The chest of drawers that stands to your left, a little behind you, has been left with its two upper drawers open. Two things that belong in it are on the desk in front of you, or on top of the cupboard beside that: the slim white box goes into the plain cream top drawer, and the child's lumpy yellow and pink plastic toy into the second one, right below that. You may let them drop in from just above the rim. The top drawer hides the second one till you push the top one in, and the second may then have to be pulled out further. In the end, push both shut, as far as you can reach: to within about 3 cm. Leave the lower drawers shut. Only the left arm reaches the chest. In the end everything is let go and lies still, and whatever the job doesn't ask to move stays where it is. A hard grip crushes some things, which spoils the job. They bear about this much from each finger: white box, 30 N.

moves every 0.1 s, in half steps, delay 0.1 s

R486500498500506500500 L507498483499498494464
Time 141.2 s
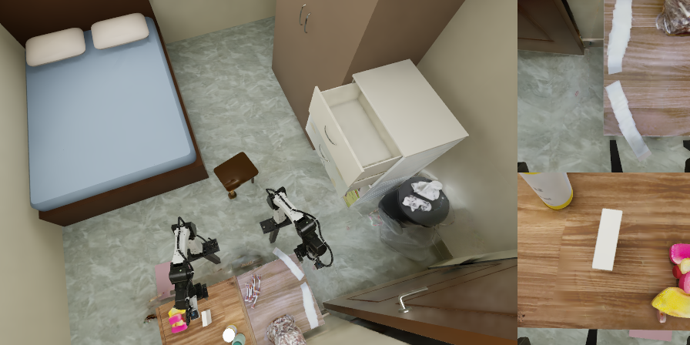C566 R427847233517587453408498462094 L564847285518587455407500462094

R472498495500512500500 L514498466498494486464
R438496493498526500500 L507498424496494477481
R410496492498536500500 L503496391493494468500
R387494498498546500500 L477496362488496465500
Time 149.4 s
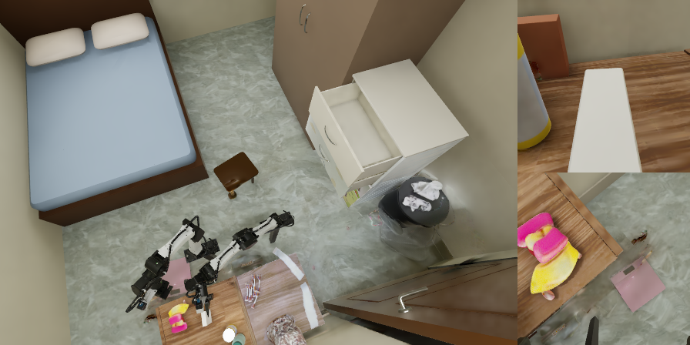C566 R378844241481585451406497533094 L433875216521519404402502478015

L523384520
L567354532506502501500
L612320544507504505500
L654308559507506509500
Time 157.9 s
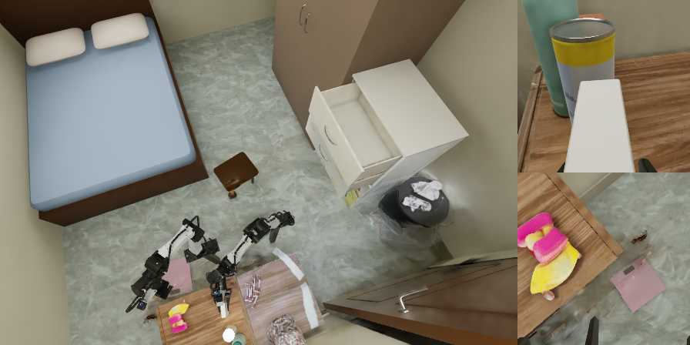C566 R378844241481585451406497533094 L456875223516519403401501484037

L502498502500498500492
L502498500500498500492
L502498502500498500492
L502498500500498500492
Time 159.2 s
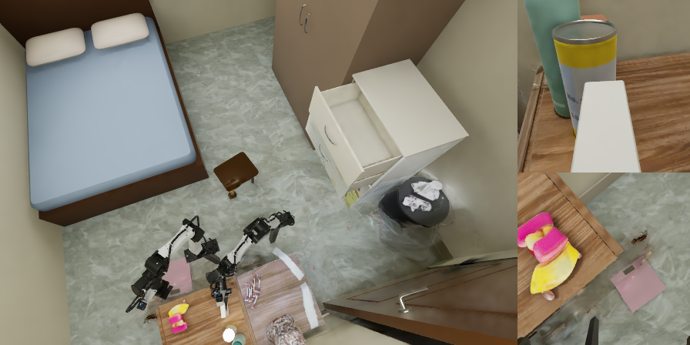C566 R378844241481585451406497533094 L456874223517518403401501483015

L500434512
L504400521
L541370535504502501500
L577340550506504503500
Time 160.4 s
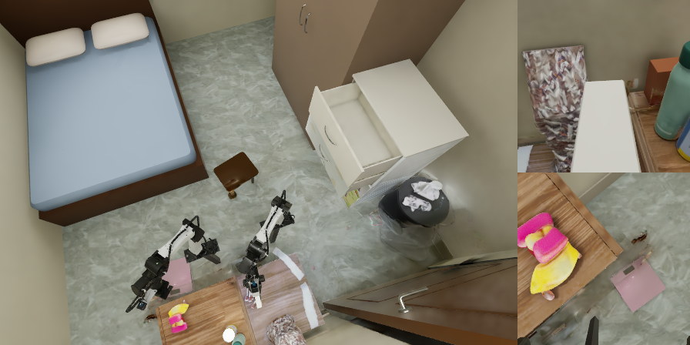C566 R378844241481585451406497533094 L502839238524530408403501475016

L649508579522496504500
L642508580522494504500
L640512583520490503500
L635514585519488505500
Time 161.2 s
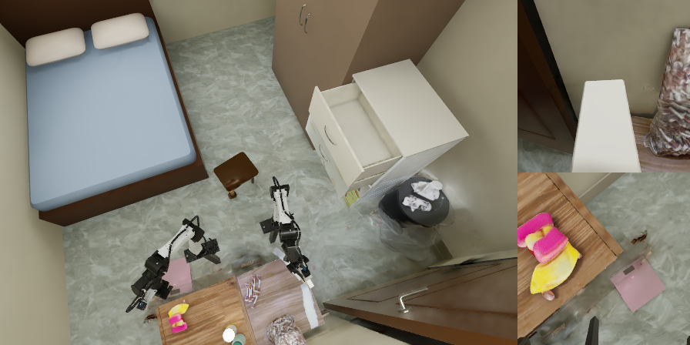C566 R378844241481585451406497533094 L559838261550545425416501445016

L604470612500478502500
L598458615496476499500
L589454619492474497500
L584452622490470496500
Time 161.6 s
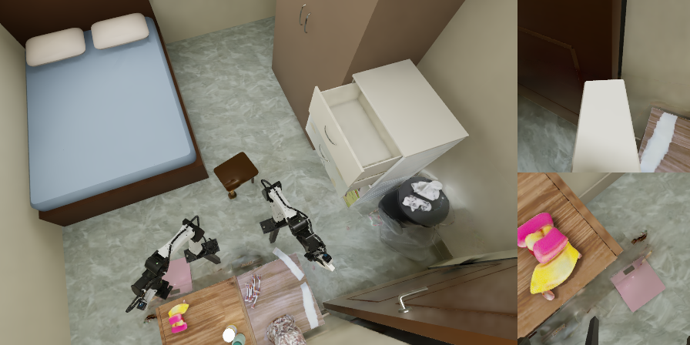C566 R378844241481585451406497533094 L583837280565549441432502427016

L577454627491468494500
L569452630491468492500
L559450636492466488500
L553450639492464486500
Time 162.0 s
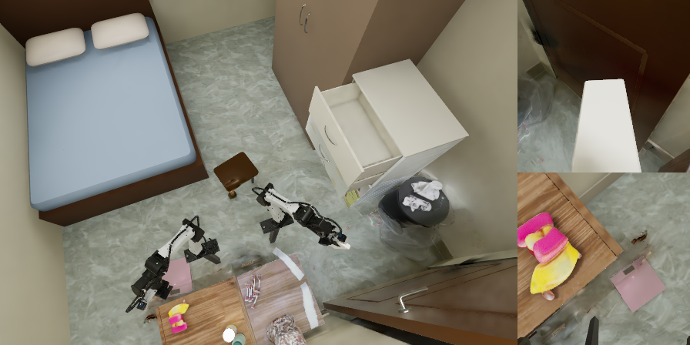C566 R378844241481585451406497533094 L601833303579548461456500410016

L542448641493462484500
L536446642493462483500
L526444645495462481500
L521444646498460479500
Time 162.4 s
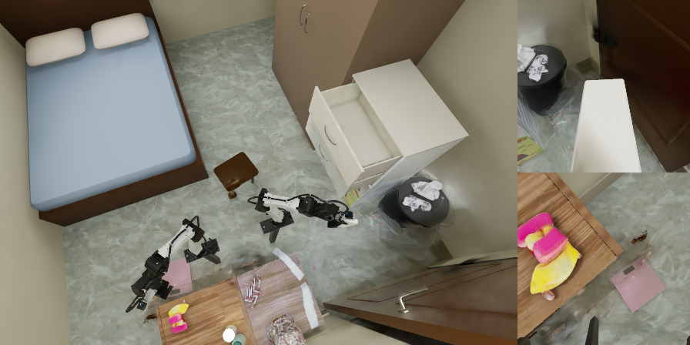C566 R378844241481585451406497533094 L612830331588545487486500401016

L513442646500460478500
L509440646500460476500
L502440649502460474500
L496436650504460474500
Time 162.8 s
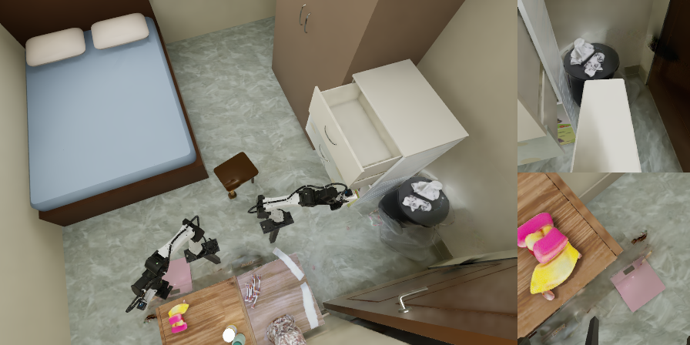C566 R378844241481585451406497533094 L614827360589543516518500402016

L483434645509460473500
L474430640511462473500
L465434622513466474500
L463434607514470476500
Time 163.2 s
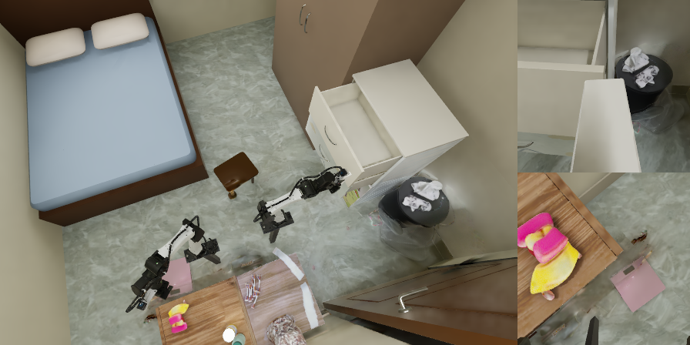C566 R378844241481585451406497533094 L609824387582539543547499412016

L468438580514480478500
L473442564516484480500
L481446541515492482500
L490450525515498484500
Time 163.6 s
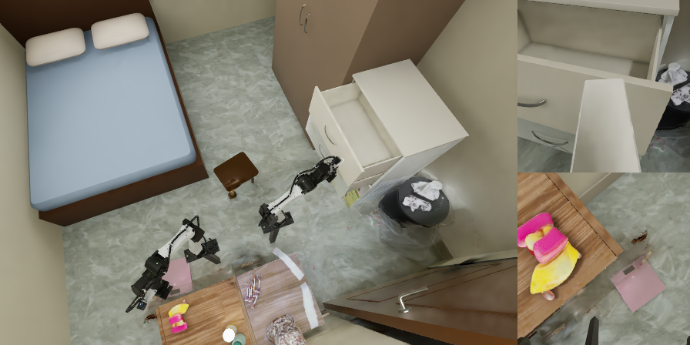C566 R378844241481585451406497533094 L602821403574535558562499422016

L499452508513504486500
L502454498513508486500
L505454493513508486500
L506456491513510486500
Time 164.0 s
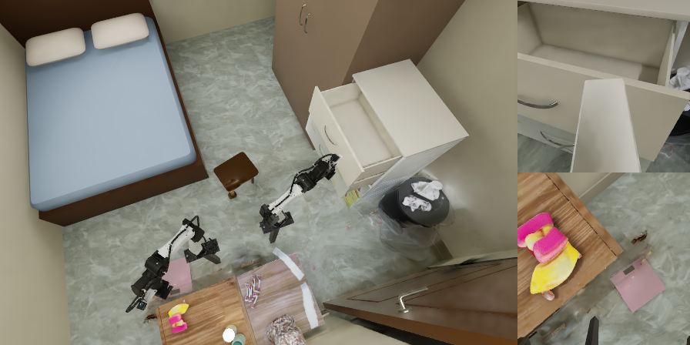C566 R378844241481585451406497533094 L601820406572534561565499424016

L506458491513510486500
L506458491513510486500
L504462490510508488500
L499470492508506491500
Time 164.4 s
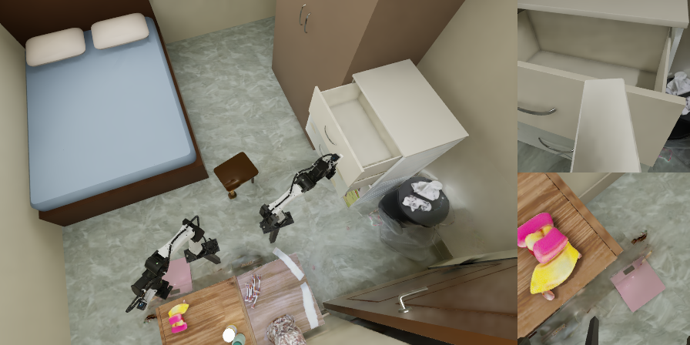C566 R378844241481585451406497533094 L602818406574530560563499422016

L497478491505504495500
L495484493
L493488495
L492490497
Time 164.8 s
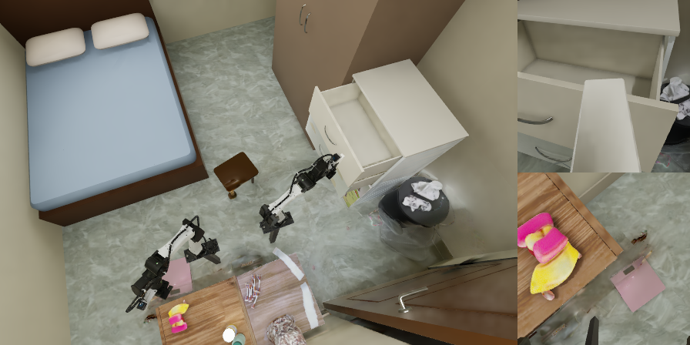C566 R378844241481585451406497533094 L603816405576527559561499421016

L494494499
hold
L500504500
L502506502
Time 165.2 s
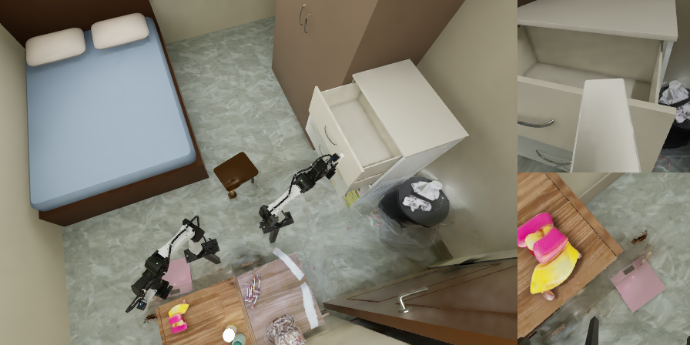C566 R378844241481585451406497533094 L602814405577526559561499421016

L502506502
L502506502
L502506500
L502506500
L500506502
L500506502
L510500510
L522492516500498500500
L550480539500500498500
L577480558500500498500
L606482579500500498500
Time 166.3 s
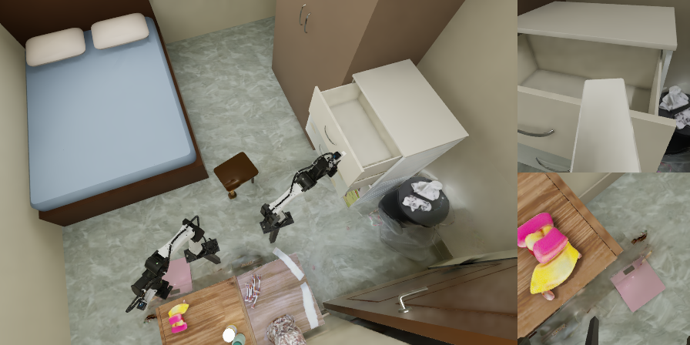C566 R378844241481585451406497533094 L605810408577523559561500421016

L623482588503500494500
L630486592505500493500
L632490594508500491500
L632504590508500489500
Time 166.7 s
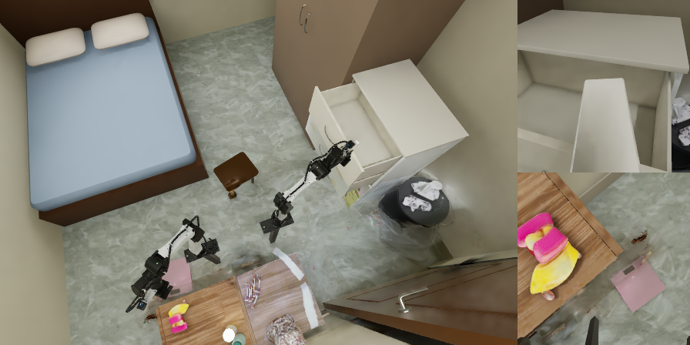C566 R378844241481585451406497533094 L624807422577522559561500421016

L635516588508502489500
L628546579503502494500
L623570572498502500500
L597598549490502510500
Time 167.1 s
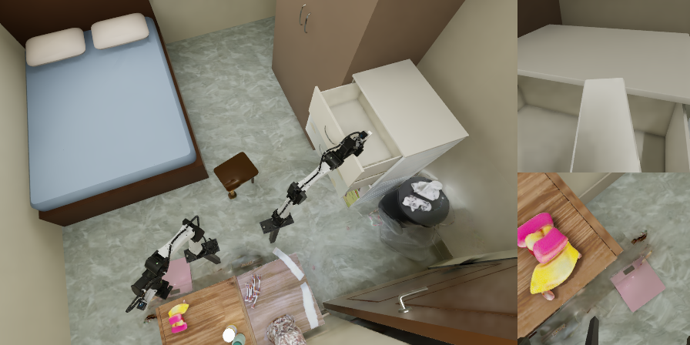C566 R378844241481585451406497533094 L643809437578517560561500421016

L574616531484502520500
L545616512479502525500
L526612501479502527500
L517598495479502525500
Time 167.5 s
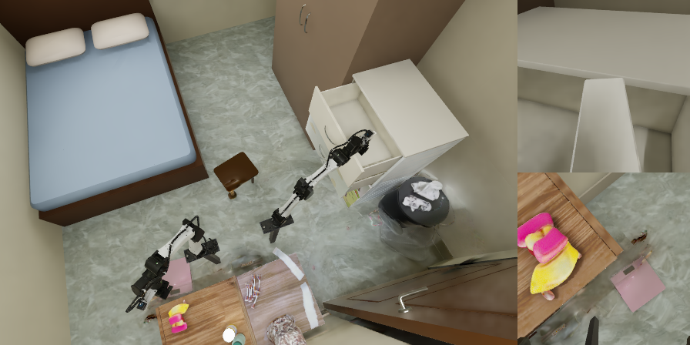C566 R378844241481585451406497533094 L652821443578524559560500420016

L516590493482502523500
L517580495484502520500
L519572495487500516500
L519562495490500512500
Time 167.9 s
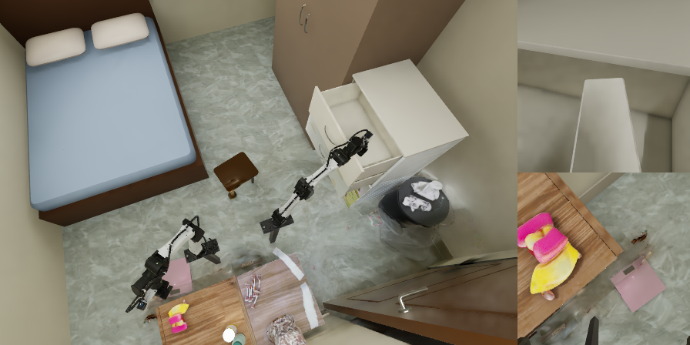C566 R378844241481585451406497533094 L652826443576530558560499420016

L517556495490500512500
L517556497490502510500
L517556497490500510500
L514552498492500511500
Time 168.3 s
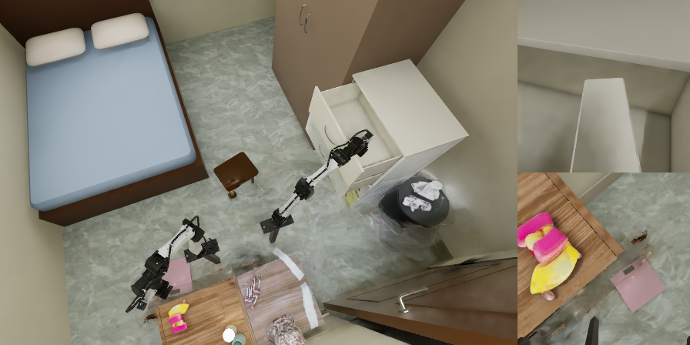C566 R378844241481585451406497533094 L652827443576531557560499420016

L511544498492500509500
L504530501495500507500
L497514504
L497504506
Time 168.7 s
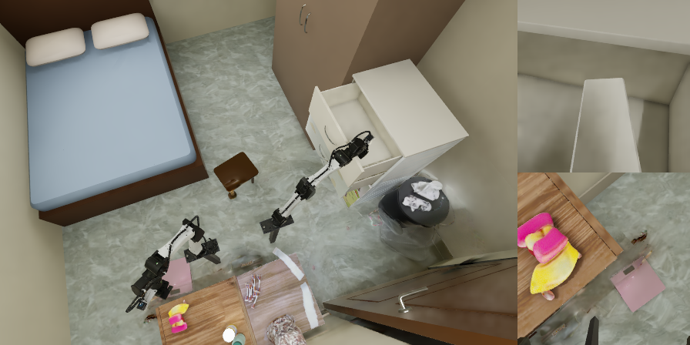C566 R378844241481585451406497533094 L654833442575536555559499419016

L497500506
L497500506
L497498504
L497496504
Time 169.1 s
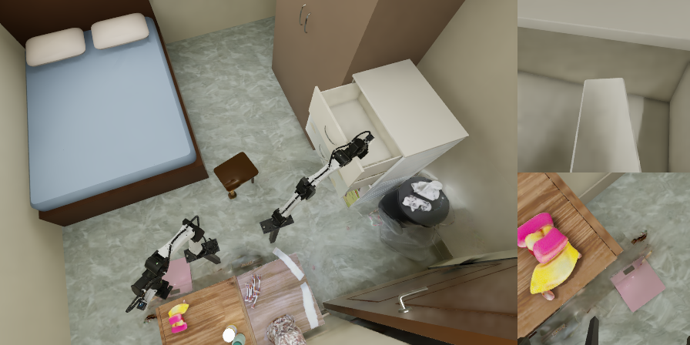C566 R378844241481585451406497533094 L654834442575537555559499419016

L497498504
L497496504
L500496502
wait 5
L500496500
L500494500
L500494500502500498532
L500494500502500498532
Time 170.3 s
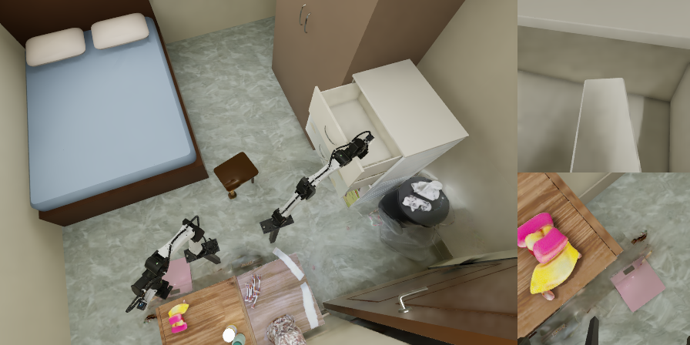C566 R378844241481585451406497533094 L655834442575538555559499419022

L500494500500500498518
L500494500
L500494500
L500496498
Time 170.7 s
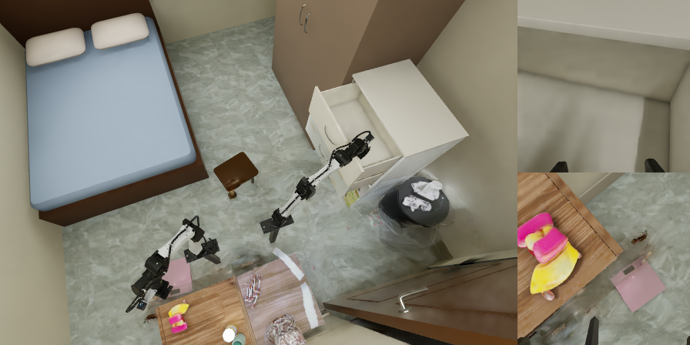C566 R378844241481585451406497533094 L655834442575537555559499420047

L500496498
hold
hold
hold
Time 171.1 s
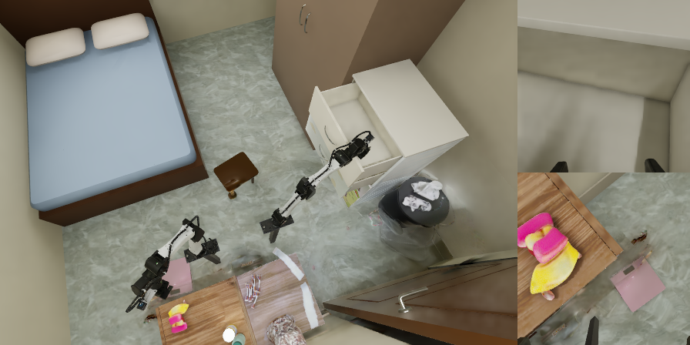C566 R378844241481585451406497533094 L655834442575537555559499420047

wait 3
L494478497505498495495
L491458494508498491495
L474430477513500484492
L454402462518500477492
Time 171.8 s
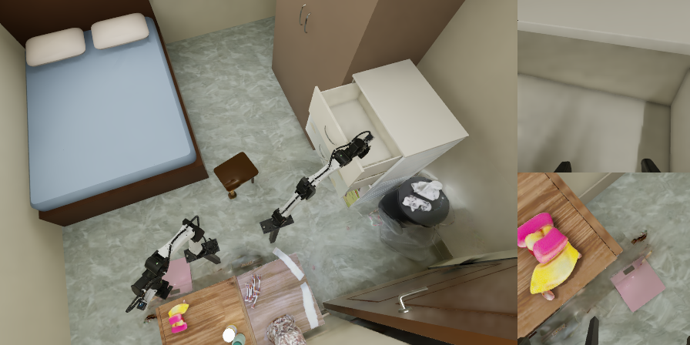C566 R378844241481585451406497533094 L655833442575535556560499420041

L420402423519502475492
L397398395521504471492
L384420372521506471492
L391442367521510471492
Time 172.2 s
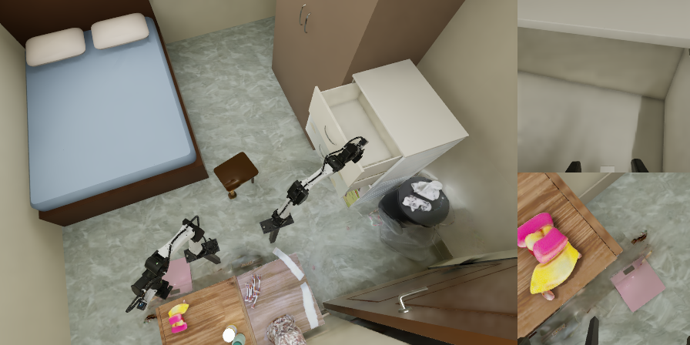C566 R378844241481585451406497533094 L642829432577530556559499419029

L417496382519510475492
L440544402516510478492
L471584432511510484492
L490600454508508487492
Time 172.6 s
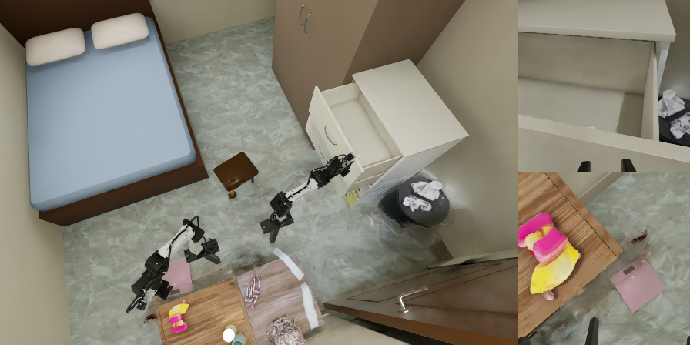C566 R378844241481585451406497533094 L628834413582520554555499416017

L503590470508506487494
L509578473511506486495
L520572477511506486495
L529586485508506487495
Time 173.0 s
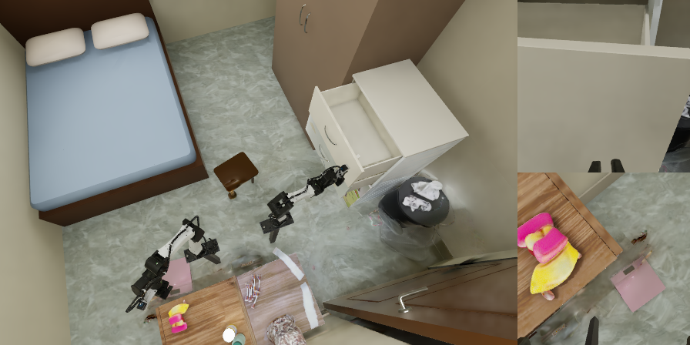C566 R378844241481585451406497533094 L627854408584519551552499415005

L545592496503506496500
L552590503500506502500
L550552505
L544524506502504498500
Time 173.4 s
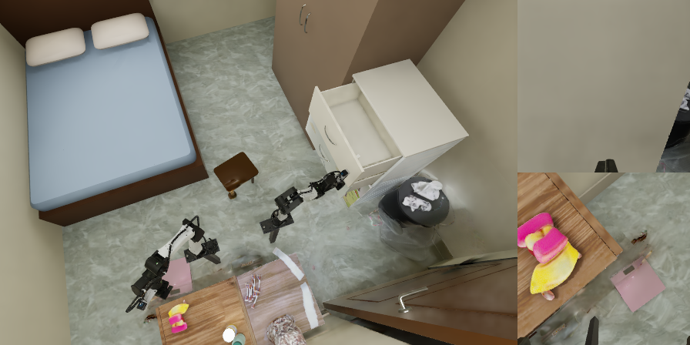C566 R378844241481585451406497533094 L633871408585520549550499414000

L540496505503504496500
L539480507505504493500
L540478505505504493500
L538488505503504494500
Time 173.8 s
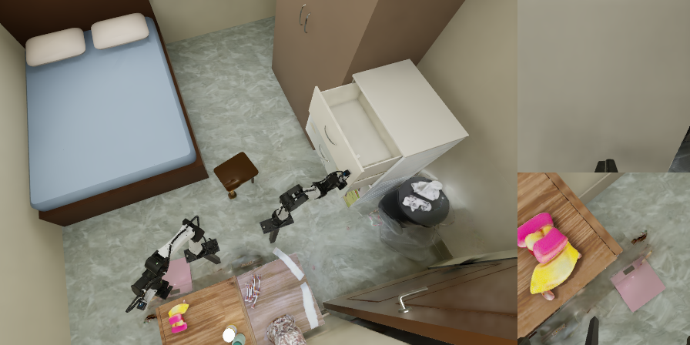C566 R378844241481585451406497533094 L638874410585520549550499413000

L544494506
L548492506
L573492515503504494500
L591494524505506493500
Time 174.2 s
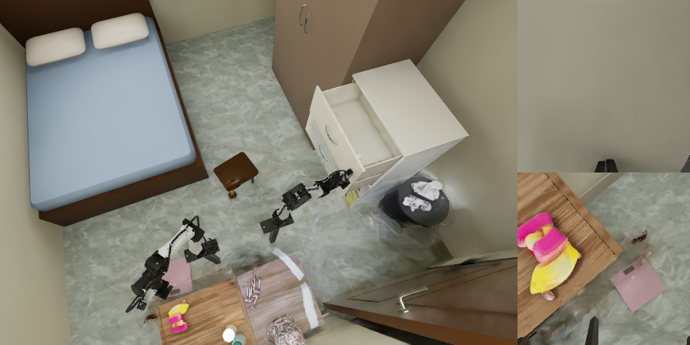C566 R378844241481585451406497533094 L643873412586519548549499413000

R502508488504494499500 L608496531505506493500
R504514474508488499500 L614498532505506493500
R511534447518478499500 L614502532505506495500
R521544425525466498500 L614504532503506494500
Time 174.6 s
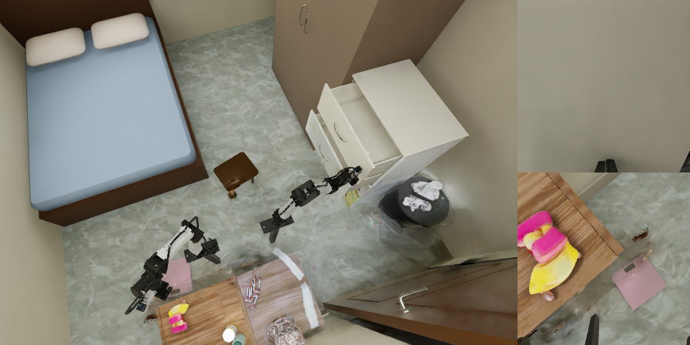C566 R377847239483587453405498531094 L659874417587514547547499412000

R534554410528456501500 L612508534503504496500
R540560412530454501500 L610512533502504498500
R551566419530452503500 L610516533
R556568424530452503500 L610518533500504502500
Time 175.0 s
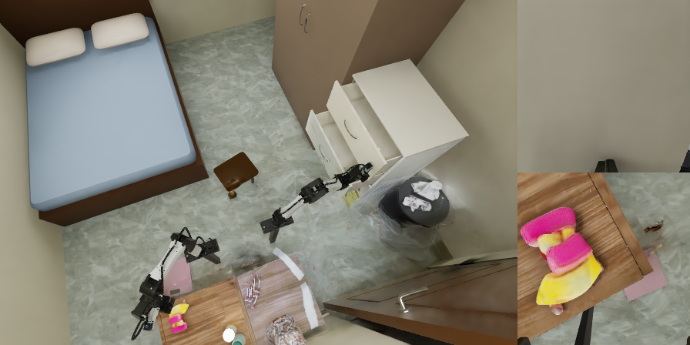C566 R383858224493593465401497510094 L677874424588509546546499411000

R560568435530452505500 L602520532500504502500
R559568439530454505500 L594522529500504502500
R554558457526460504500 L575522521499504504500
R548550470524466504500 L563526513499504506500
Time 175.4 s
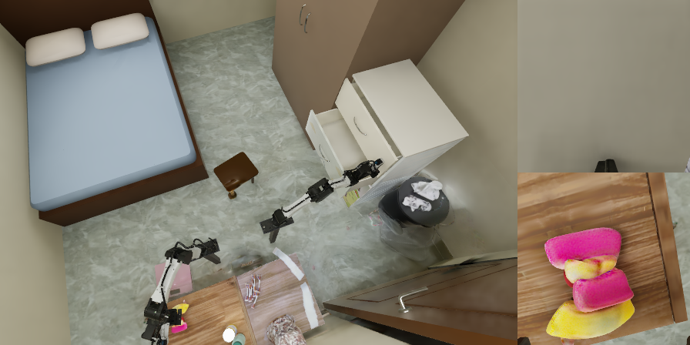C566 R392870212499598478401496486094 L693872431589503545545499411000

R535534488518476503500 L546522504499504504500
R525520494514482502500 L538520501500504502500
R514508502510488502500 L527524495
R509502506508492501500 L518526491499504506500
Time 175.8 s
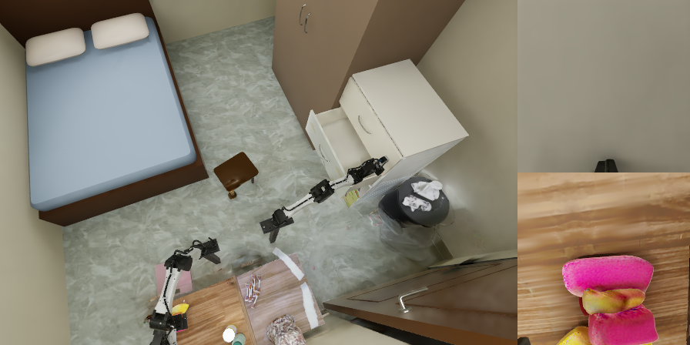C566 R397876207500599484403496476094 L699870434589499545545499411000

R508502510508494501500 L512528488497502508500
R508502512508494501500 L510528488497502508500
R508502512508494501500 L510528488497504508500
R508502512508494501500 L510528488497504508500
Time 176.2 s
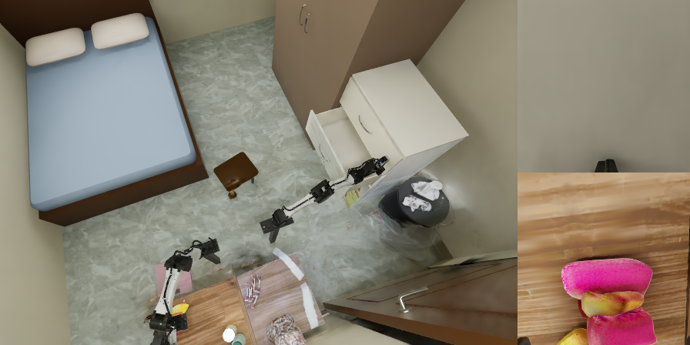C566 R397876207500599484403496475094 L700870434589498545545499411000

R508502512508494499500 L510528488497502508500
R504502511506496499500 L510528490497502508500
R503502509 L510526490497502508500
R501502506 L508526489497504508500
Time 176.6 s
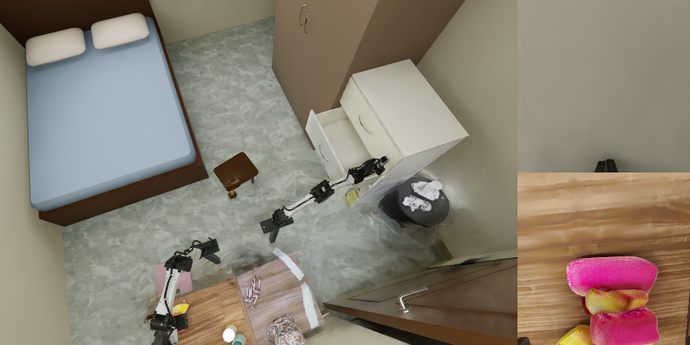C566 R398876207500599486404496472094 L700870434589499546546499411000

L506526491497504506500
L505524493499504506500
L503520496
L503518496
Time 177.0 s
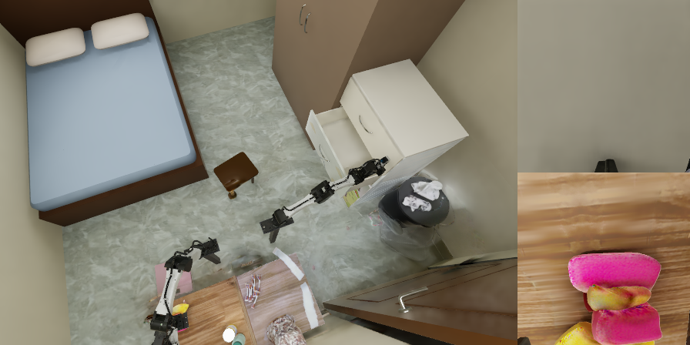C566 R398876208500599487404496472094 L701871433589500546546499411000

L500514498
L500512500
L500510500
L500510500
L500510500
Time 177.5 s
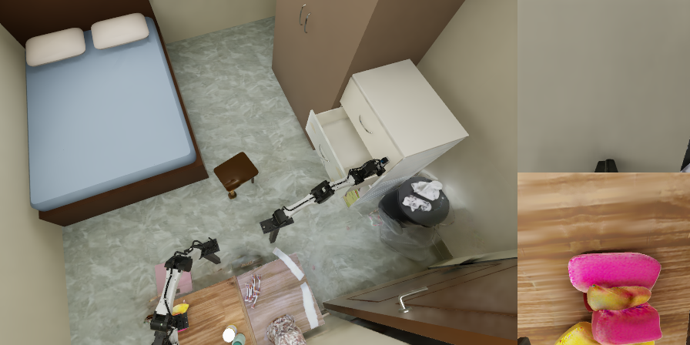C566 R398876208500599487404496472094 L701872433589501545545499411000

L500508502
L497506504
L497500506
L497496506
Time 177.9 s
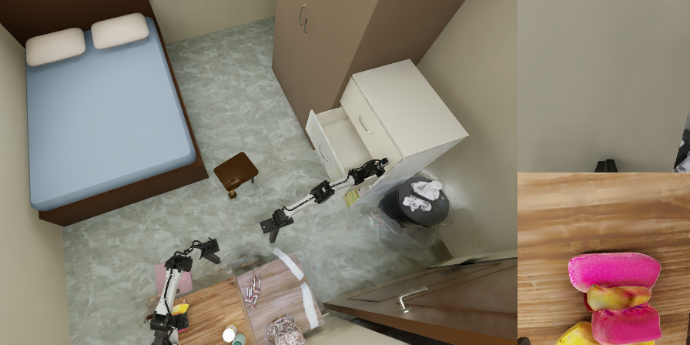C566 R398876208500599487404496472094 L702875432590503543543499410000

L497484508
L497480506503496496500
L497480506
R499512494506502501500 L484482501509496508540
R498522487510502500500 L470486495515498519540
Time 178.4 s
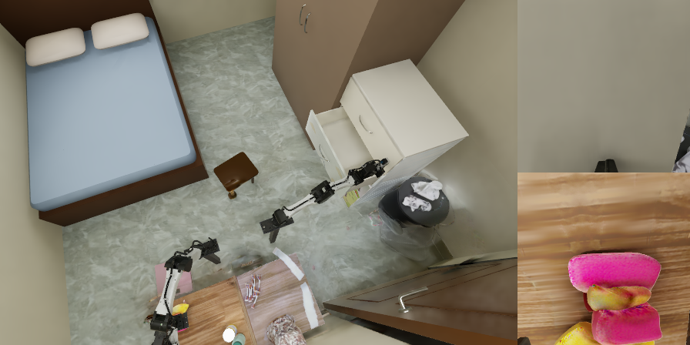C566 R398876208500599488404496472094 L701876432590504544544500410008

R498536477513502498500 L439492479529504546540
R499542473514502498500 L410450470544508561540
R501536482510502500500 L392400467569522571540
R502528486 L387372470584534578528
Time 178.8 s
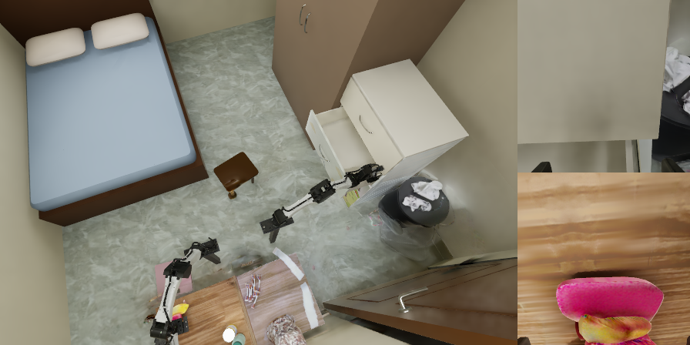C566 R397883204501600494404499472094 L692896428585533542537521409074

R503522494 L404402479595548582512
R503524494 L415462487598558590500
R503532496 L431516498592560589500
R503536496 L436540505585560586500
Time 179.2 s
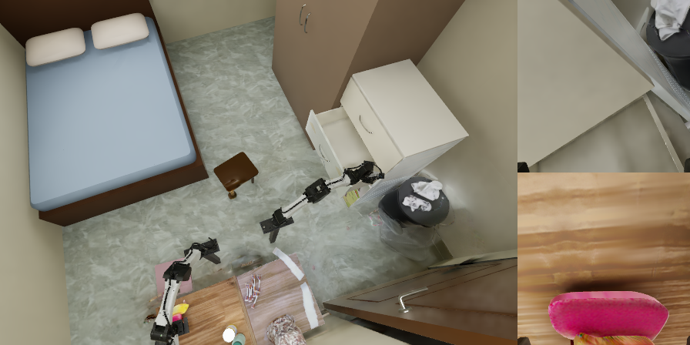C566 R397886203501600497404500472094 L681884423579547539498566425093

R503532496500500500500 L448522509571554569500
R503530494 L459506513561548555500
R502526498 L471488513544536536500
R504526503500502500500 L479476517534526524500
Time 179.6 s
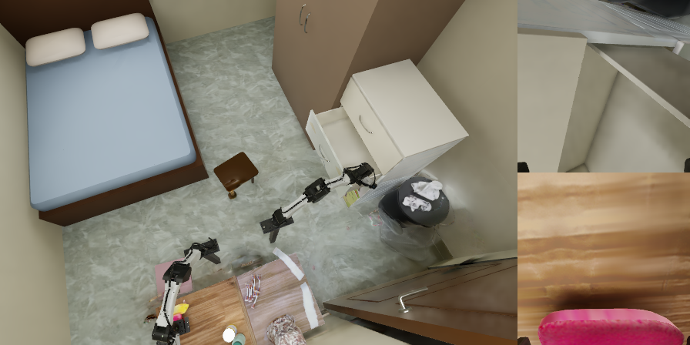C566 R397891204501600498404501472094 L675894421570562536454577456094

R504516503 L486468520523514510500
R502504498 L490464521514506502500
R503500496 L492462523508500499500
R504500499 L492462523505498497500
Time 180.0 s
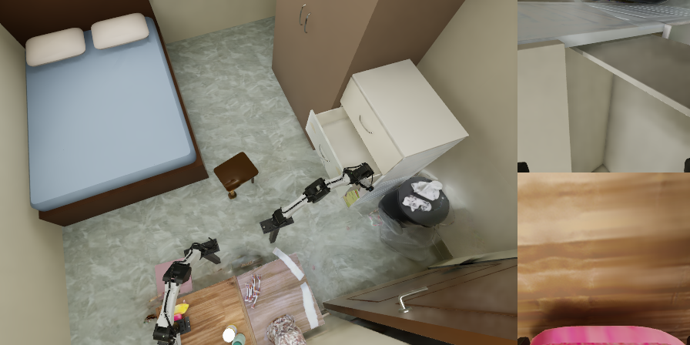C566 R397894204501600499404501472094 L674895421568565535443576470094

L492460523503496494500
L492462523503496494500
R504496501 L495464519503496494500
R502494498 L498468512503498494500
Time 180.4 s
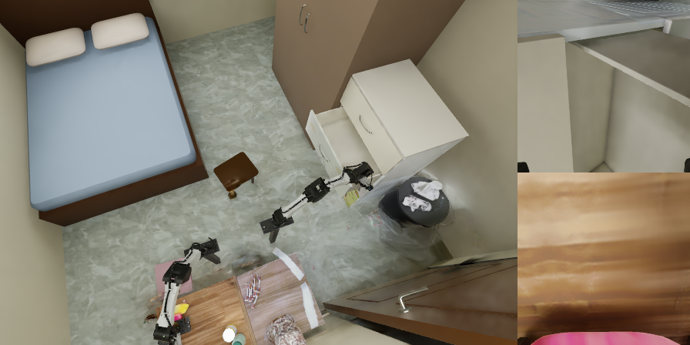C566 R397895204501600499404501472094 L673894423567565536443576470094

R502492500 L502474502
R502492500 L501480496
R502494502 L501482496
R502492500 L501482496
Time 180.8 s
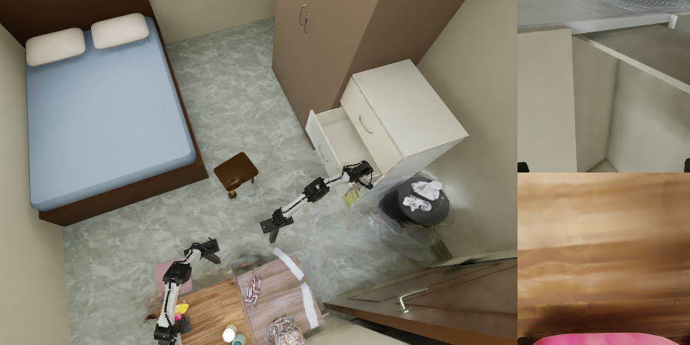C566 R397895204500600499404500472094 L672893424568564537443577470094

R500492500 L501482496
R500494500 L501482496
R500494500 L501482496
R500494500 L500484498
